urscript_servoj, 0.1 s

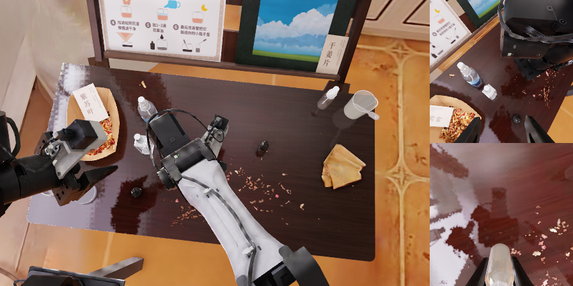R joints 41 110 76 -50 13 58, 302 -12 33, 21 -9 -97, -31 -95 2, 25. L joints 5 63 58 -53 38 44, 268 153 206, 46 -57 -68, -77 -64 1, 50. Camera 179 -53 760, 24 3 -97, 14 -99 0
servoj([0.7116, 1.9193, 1.3313, -0.8723, 0.2203, 1.0055]) # right
rq_move(185) # right
servoj([0.0860, 1.0974, 1.0147, -0.9216, 0.6593, 0.7675]) # left
rq_move(116) # left

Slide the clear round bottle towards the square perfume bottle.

servoj([0.7245, 1.8649, 1.2713, -0.8220, 0.2663, 1.0582]) # right
rq_move(196) # right
rq_move(115) # left
